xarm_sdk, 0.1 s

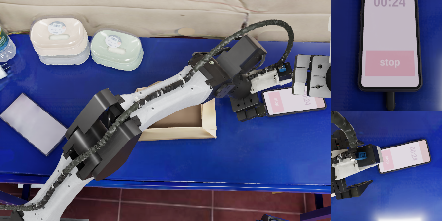R 274 -298 306, 44 -1 -90, -3 -100 0, 93. L 338 -242 64, 11 -62 -78, -98 -19 1, 93. Camera -26 -35 917, 35 1 -94, 4 -100 0
right.set_servo_cartesian([274.4, -298.3, 305.6, 179.9, -26.3, -1.6])
right.set_gripper_position(850)
left.set_servo_cartesian([338.2, -242.1, 64.2, 179.3, -38.8, -78.5])
left.set_gripper_position(847)

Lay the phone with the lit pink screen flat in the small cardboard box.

left.set_servo_cartesian([339.8, -257.9, 51.3, 179.6, -39.0, -78.6])
left.set_gripper_position(850)
